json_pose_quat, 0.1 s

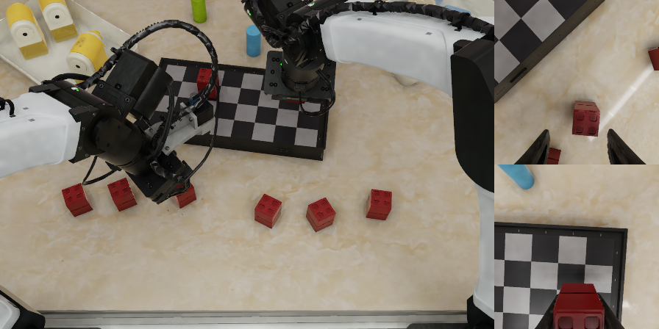R 397 -74 83, 41 -3 -91, -11 -99 -2, 31. L 250 122 70, 24 -28 -93, -78 -63 -1, 56. Camera -127 3 713, 52 1 -85, -1 -100 -1
{"right": {"position": [0.397, -0.074, 0.083], "rotation": [0.004, 0.976, -0.058, 0.209], "gripper": 0.031}, "left": {"position": [0.250, 0.122, 0.070], "rotation": [0.078, 0.886, -0.424, 0.171], "gripper": 0.056}}

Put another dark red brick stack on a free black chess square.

{"right": {"position": [0.405, -0.070, 0.079], "rotation": [0.019, 0.973, -0.072, 0.218], "gripper": 0.026}, "left": {"position": [0.247, 0.113, 0.079], "rotation": [0.095, 0.865, -0.451, 0.197]}}
